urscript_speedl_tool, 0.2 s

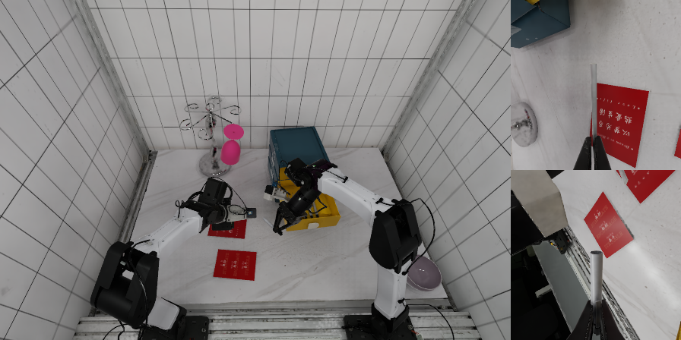R 74 735 379, -58 71 -40, 52 70 49, 9. L -75 789 457, 34 83 44, 3 46 -89, 2. Camera 906, 0 77 64, 100 -1 0

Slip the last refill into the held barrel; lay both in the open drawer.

speedl(in_tool([0.000, 0.000, 0.000, 0.00, 0.00, 0.00]), a=5) # right
rq_move(255) # right
speedl(in_tool([0.040, -0.043, -0.027, 0.38, 0.11, 1.20]), a=5) # left
rq_move(255) # left
